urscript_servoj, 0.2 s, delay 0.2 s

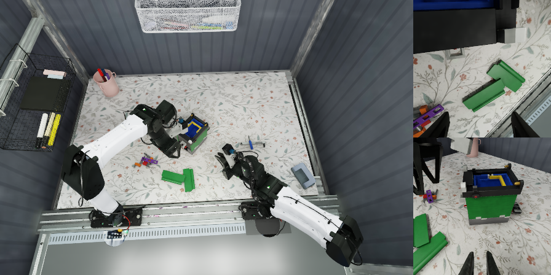R joints 45 31 11 -1 1 0, 195 -119 134, 68 64 -36, 69 -73 0, 14. L joints -37 98 81 -69 16 7, 228 68 129, -12 -27 -96, -70 -66 27, 65. Camera -146 -48 965, 46 -3 -89, -5 -100 0
servoj([0.7787, 0.5333, 0.1856, -0.0219, 0.0130, -0.0022]) # right
rq_move(216) # right
servoj([-0.6464, 1.7171, 1.4216, -1.2097, 0.2834, 0.1295]) # left
rq_move(77) # left

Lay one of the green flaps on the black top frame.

rq_move(218) # right
servoj([-0.6216, 1.6081, 1.2092, -1.0390, 0.3684, 0.5413]) # left
rq_move(75) # left
